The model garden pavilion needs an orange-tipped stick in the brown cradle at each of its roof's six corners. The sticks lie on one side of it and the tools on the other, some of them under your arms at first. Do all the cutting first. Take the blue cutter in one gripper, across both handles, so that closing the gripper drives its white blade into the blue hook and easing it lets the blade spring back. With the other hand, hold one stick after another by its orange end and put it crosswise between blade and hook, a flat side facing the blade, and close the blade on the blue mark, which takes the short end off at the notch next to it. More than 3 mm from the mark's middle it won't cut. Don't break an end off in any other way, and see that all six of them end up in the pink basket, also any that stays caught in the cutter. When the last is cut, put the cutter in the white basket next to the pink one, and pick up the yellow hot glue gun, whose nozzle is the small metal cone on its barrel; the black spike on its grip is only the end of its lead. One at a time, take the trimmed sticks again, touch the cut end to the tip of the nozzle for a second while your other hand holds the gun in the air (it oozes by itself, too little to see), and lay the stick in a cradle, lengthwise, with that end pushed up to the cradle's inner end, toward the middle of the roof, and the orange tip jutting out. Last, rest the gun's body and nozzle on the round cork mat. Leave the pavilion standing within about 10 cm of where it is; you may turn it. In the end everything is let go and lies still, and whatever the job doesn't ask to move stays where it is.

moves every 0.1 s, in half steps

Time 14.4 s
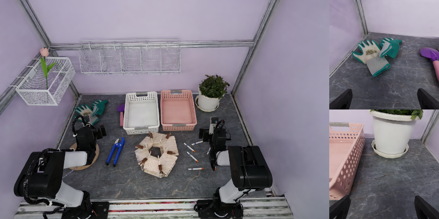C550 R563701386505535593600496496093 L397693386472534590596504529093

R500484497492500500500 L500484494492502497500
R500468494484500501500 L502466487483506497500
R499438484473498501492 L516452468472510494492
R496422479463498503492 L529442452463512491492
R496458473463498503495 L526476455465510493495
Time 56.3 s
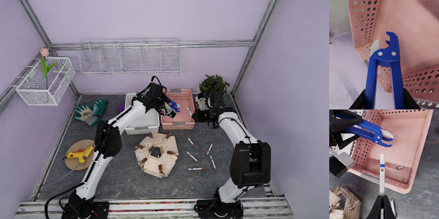C550 R535682390453573549588539527006 L505690421547566559439572468048

R487508558455526531495
R473526544453524529495
R466532534455522528495
R473514518469516522495
R467508515473512518495
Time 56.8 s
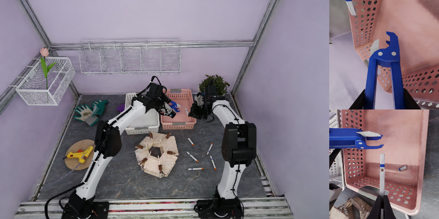C550 R532692397449579533584554499006 L505690421547566559439572468048

R467502518476510518495
R472496522483508514495
R476504518489504511495
R479506513494502508495
R479502515500500508495
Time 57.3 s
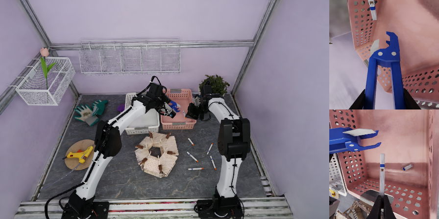C550 R528696398447581526581557488006 L505690421547566559439572468048

R480498520504500507495
R484490521507498507495
R486492523508498506495
R486496523508498506495
R484498524508498506495
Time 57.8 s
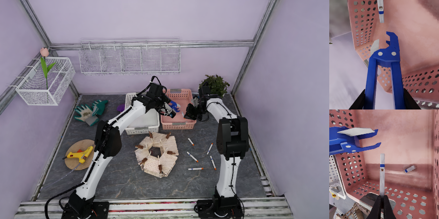C550 R527698399447581526581557487006 L505690421547566559439572468048

R483500522508498506495
R489498520507498504495
R491496517507498504495
R491494514506498506495
R493492513506498506495
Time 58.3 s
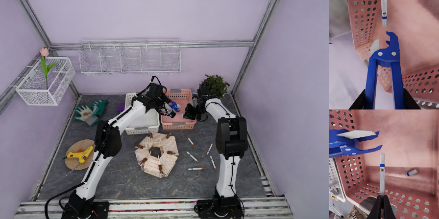C550 R526699400446580526581558488006 L505690421547566559439572468048

R493492513506498506495
R493492513504498504495
R494492511504498504495
R496492510
R497488508
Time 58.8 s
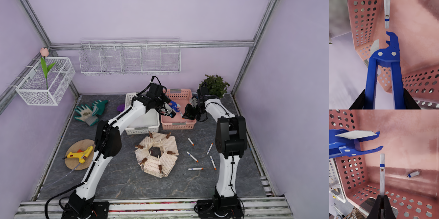C550 R525700401445579526580559489006 L505690421547566559439572468048

R500486508
R500490506
R503494503
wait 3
R503500500 L507500493497504497500
R501502501 L513502485493508496500
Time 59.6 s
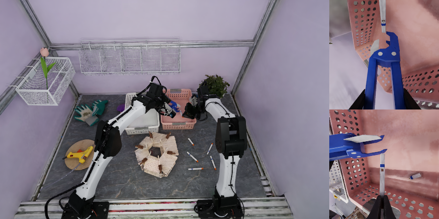C550 R525699402444578527579560490006 L505690421547566558439572468048

L517502478490512493500
L519504473489514491500
L517508475490514493500
L517508475489514494500
L516510473489514494500
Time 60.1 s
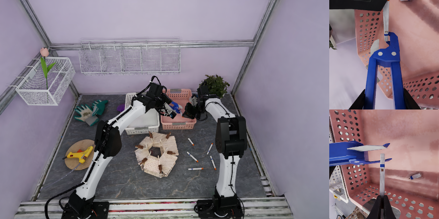C550 R525699402444578527579560490006 L507690418553566553440573469048

L513510473489512494500
L511508477490512496500
L511508477490510496500
L509510480492508497500
L507506484494506497500
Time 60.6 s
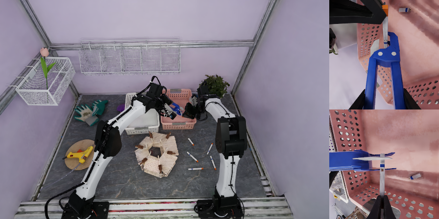C550 R525698402444578527579560490006 L508690416556567549440574469048

L504506487494506497500
L503506489494504497500
L503508489496504499500
L503508489496504499500
L501506490
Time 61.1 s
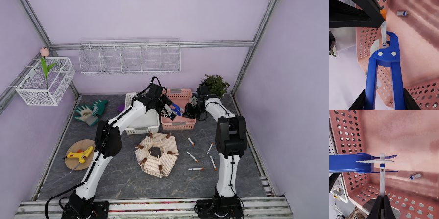C550 R525699402444578527579560490006 L509692415557568547440573468048

L501498493
L503492497
L501490499
L500488500
L500490500
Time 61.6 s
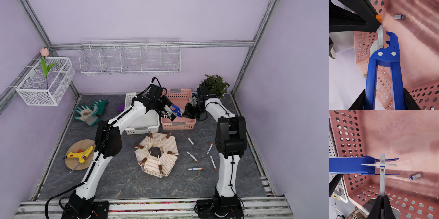C550 R525699402444578527579560490006 L509693414557568545440573467048

L500488500
L501486501
L500484503
L500484503
L500486503
L501486501
L501488501
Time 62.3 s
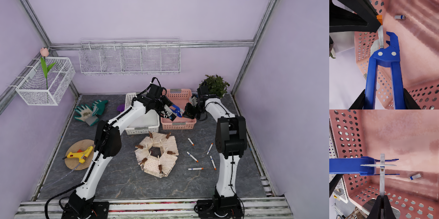C550 R525699402444578527579560490006 L509692414558568546440573468048

L500492503
L500496503
hold
hold
hold
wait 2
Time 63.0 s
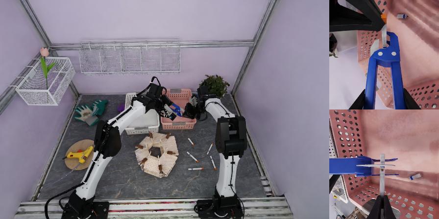C550 R525699402444578527579560490006 L509691414558567546440574468048

hold
hold
hold
L500504500499500501481
L500504500499500501481
L499506499499500501489
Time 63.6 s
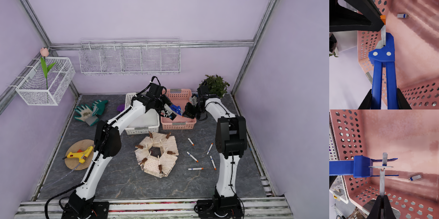C550 R525698403444578528579560490006 L509690414558567546440573468031

R500504494 L500506500
R500504494 L501508501
R500504494 L501506501
R500504494 L501506501500500500516
R500504494 L500506500500500500516
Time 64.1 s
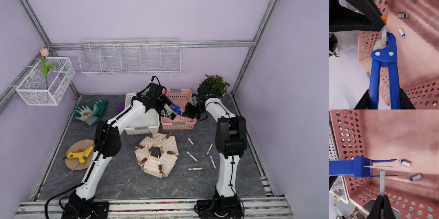C550 R525698403444578528579560490006 L509690415558567547440574468043

R500504494 L500508500499500501508
R500504494 L500510497
R500504494 L500510497
R500502494 L499512499
L497512500
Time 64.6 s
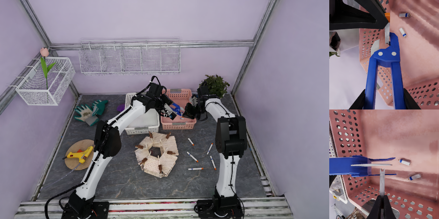C550 R525699402444578527579560490006 L509690415558567547440574469047

L499512499
L499512499
L499514499
L499512499
L499512499
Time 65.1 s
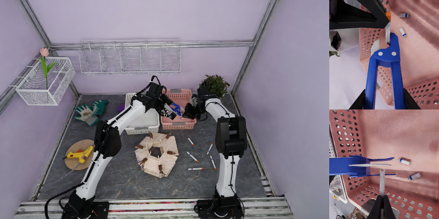C550 R525699402444579527579560490006 L509689415558567547440574469047

L500512500
L500512500
L500510500
L499508501
hold
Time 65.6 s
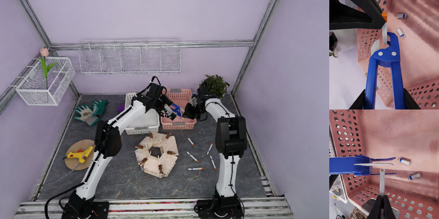C550 R525699402444579527579560490006 L509691414557568546440573468047

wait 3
L493498510504496501500
L489496520510490504500
R504478499 L484494524511488506500
R510458496 L484494527513486507500
R509444472506496494495 L484494524510488504500
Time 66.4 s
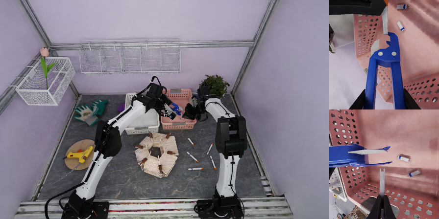C550 R525699400445580525580559488006 L507691417553568551439572468047

R507430453514492489495 L487494521510490504500
R505432442518490487495 L490494518508492503500
R502442431520486483495 L493494516507494501500
R498458426519484482495 L494494514507494501500
R498468421517484480495 L494492514507494501500
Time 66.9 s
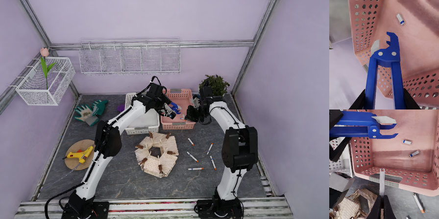C550 R526688387449581529585553500006 L506691418550568554438572467047

R500474443516488485495 L496492513507496501500
R510474445517488483495 L494492514508494500500
R517476441519486482495 L496492516508494500500
R523478427519486479495 L496492516508494500500
R517476444517488483495 L494496511506496500500
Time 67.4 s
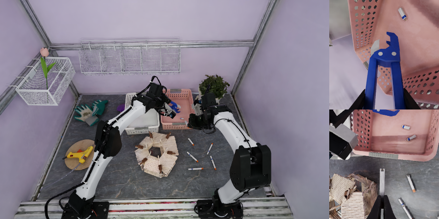C550 R528684374455583532589544510006 L505690420548567556439572468047

R523490446517486483495 L494496511506496500500
R529510444519484482495 L494496511506494500500
R534526430517484480495 L493498513506494503500
R530514454517488483495 L493498513506494503500
R527518471523488483495 L496498510504496501500
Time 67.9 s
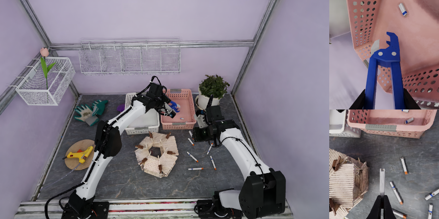C550 R533686358460585535592534522006 L504690421547566558438572467047

R528534475523486483495 L497496508
R533554462523486480495 L499494507
R528536478520488483495 L499492507
R524538496524488485495 L499494507
R524548510527486482495 L499494507
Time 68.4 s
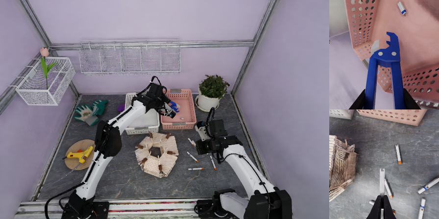C550 R538697348466586539592521533006 L504691421546567559438571467047

R525568503526486480495 L500494506
R523548509524488485495 L500494506
R520538523528490486495 L500496503
R517532534530490487495 L500496503
R514536531527490487495
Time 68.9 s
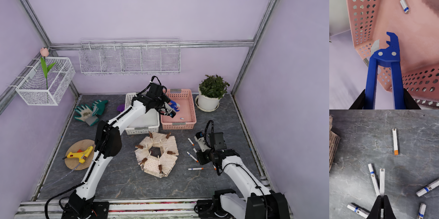C550 R542711345471585543590510542006 L504690422546566560439572468047

R513528530523492489495
R511520531520494492495
R508518531517496494495
R507516527513498496495
R505512523511500497495
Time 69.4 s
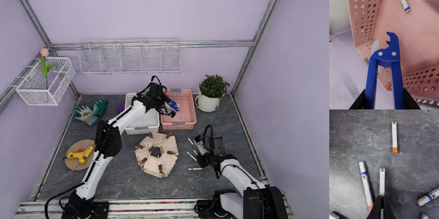C550 R543717346472584547588503547006 L504690422546565560439572468047

R504510521510502499495
R503510520508502500495
R504512518506502500495
R503512517506502500495
R504508516506502500495
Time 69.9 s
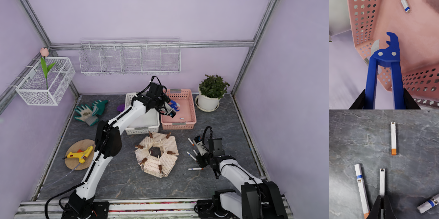C550 R543719348473583549588501547006 L504690422546565560439572468047

R504506510
R503506506
R504506504
R504506504
R504506504
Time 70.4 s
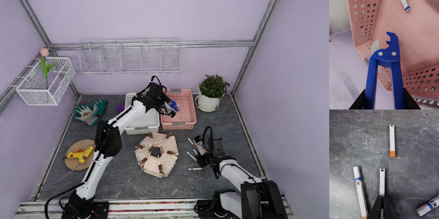C550 R544719349472582551588501547006 L504690422546565560439572468047

R504506501
R501506499
R503506497
R503506497
R501506496
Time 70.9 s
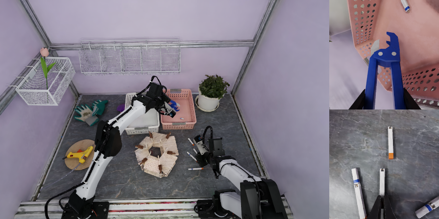C550 R544719350473581551588500547006 L504690422546565560439572468047

R501506496
R503506494
R501506493497500500515
R501506493497500500515
R501506493497500500512
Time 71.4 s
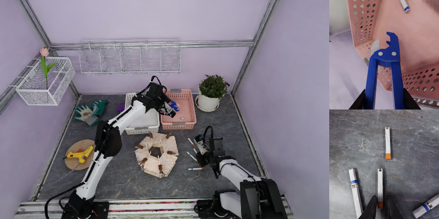C550 R544719350473581552589500546019 L504690422546566560439572468047

R497506491
R497506491
R497506491
R497488491
R497470491
R496452490
R494436494499496501500
R490438499506484500500
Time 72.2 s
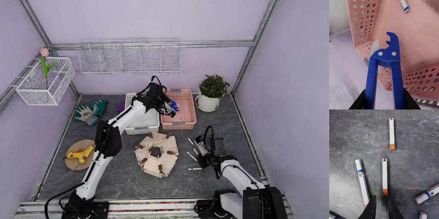C550 R545717346474584547589502546020 L504690422546566560439572468047

R486448497510474501500
R483464494508474503500
R482470496510474504500
R479468501511474506500
R480468506514476506500
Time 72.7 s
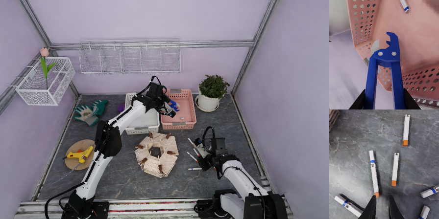C550 R543716341469586541582503557020 L504690422546566560439572468047

R480468506514476506500
R482468504514478506500
R482470504514478506500
R483470508514482506500
R484472513513486507500
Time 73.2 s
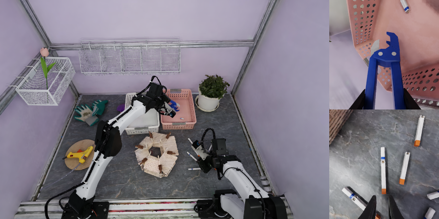C550 R542716338464586537576503565020 L504690422546566560439572468047

R487472515513492507500
R490472518513494507500
R490472518513496507500
R490472518511496506500
R490472518513496504500
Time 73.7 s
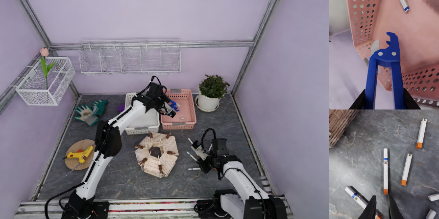C550 R541715338462585538574503567020 L504690422546566560439572468047

R493476518511498503500
R496480516508498503500
R498488513
R499492510
R500498506
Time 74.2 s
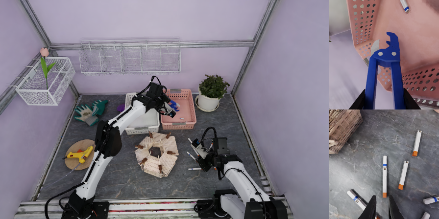C550 R540712340460582540573502568020 L504690422546566560439572468047

hold
hold
hold
hold
hold
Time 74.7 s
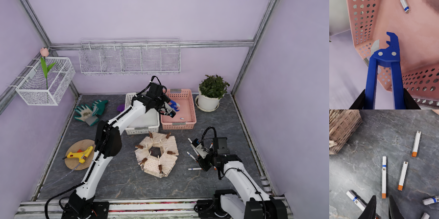C550 R540712341460582541573502568020 L504690422546566560439572468047

hold
R503516500
R501530499
R501540499
R500546494
R500542494
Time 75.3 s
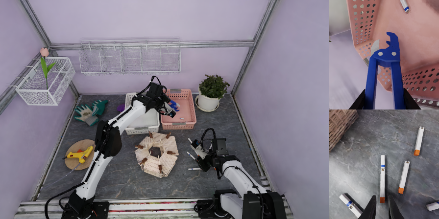C550 R540716341460582540573502568020 L504690422546566560439572468047

R500534497
R500524497
R500518494
R500514492
R500514489
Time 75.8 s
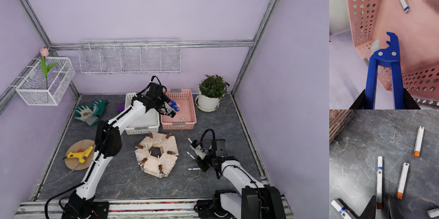C550 R540718343460582542573500568020 L504690422546566560439572468047

R500516486
R500516483
R500514486
R500508492497500500480
R500506492496500499480
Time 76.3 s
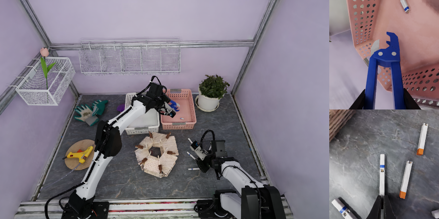C550 R540719342460582542573501568006 L504690422546566560439572468047

R501506493497500497494
R501508493497502497495
R504506493497502497495
R504506493
R504486493
R504466493
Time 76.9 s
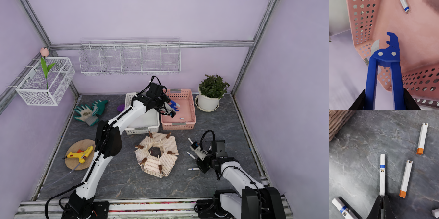C550 R541719341460582541573501568006 L504690422546566560439572468047

R504442504494504500495
R500422523497506503495
R498408561493514510495
R497406585484522515495
R496406605477528522495
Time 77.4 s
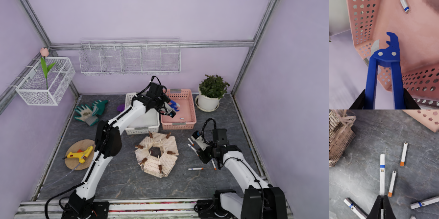C550 R541706350461584539577506563006 L504690422546566560439572468047

R494406610476532527495
R492404606476534530495
R488400605474534531495
R486402603473534532495
R488406599470534532495
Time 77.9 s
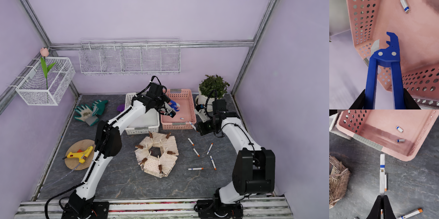C550 R541690372458584535586523546006 L504690422546566560439572468047

R487408595470536532495
R487410595469536534495
R475440583466536534495
R467468572464536535495
R454516542463534534495
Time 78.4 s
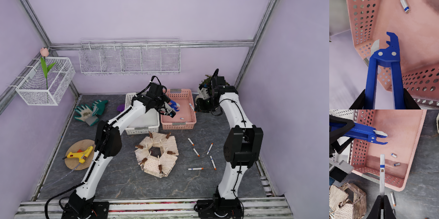C550 R539677395452582532588544519006 L504690422546566560439572468047

R447544526466532531495
R440548519474528528495
R438550522483524525495
R443546528490520521495
R452540531494518520495
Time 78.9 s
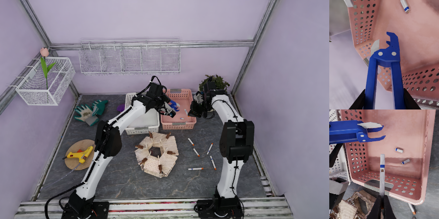C550 R531689396448582525584555495006 L504690422546566560439572468047

R463524531498512516495
R469518531501508513495
R474514531504504510495
R474516525504502510495
R476518521503500509495
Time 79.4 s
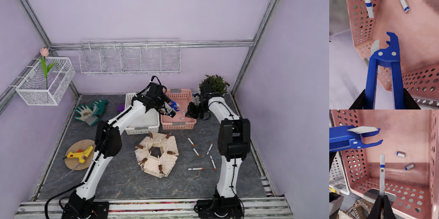C550 R528695399447580526581557489006 L504690422546566560439572468047

R479512518504500507495
R479510518504498507495
R479510518504498507495
R479512518504498507495
R479514518504498507495
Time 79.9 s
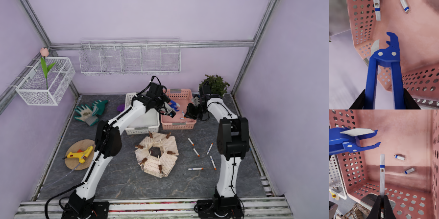C550 R527698400447580527581558488006 L504690422546566560439572468047

R480508514503498506495
R480502514504496507495
R482498513504496507495
R483496511504496507495
R483496511503496506495
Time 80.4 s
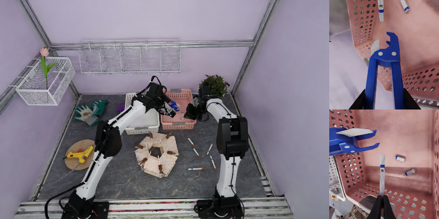C550 R527699400446580527581558489006 L504690422546566560439572468047

R483496511503498506495
R486494511504498504495
R489490511506498503495
R494486511506500503495
R499488507
